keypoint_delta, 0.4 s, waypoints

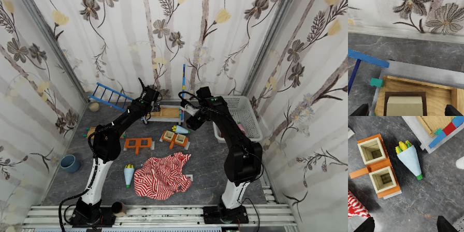R 98 690 520, -30 91 30, 64 -4 77, 62. L -155 762 704, -9 71 70, 99 0 13, 80. Camera 891, 0 77 63, 100 0 0

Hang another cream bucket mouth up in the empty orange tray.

R456509476433442582529459568 L500501499443500493558500507
